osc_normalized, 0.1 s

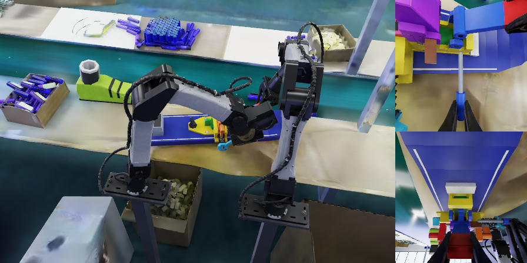R 335 -137 119, -12 44 -89, -97 -26 0, 26. L 216 -115 82, 55 -16 -82, 22 -92 33, 11. Camera -579 -89 970, 66 12 -74, 19 -98 0

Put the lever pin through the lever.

[0.000, 0.003, 0.001, 0.000, 0.000, 0.000, 1.00, 0.000, 0.000, 0.000, 0.000, 0.000, 0.000, 1.00]
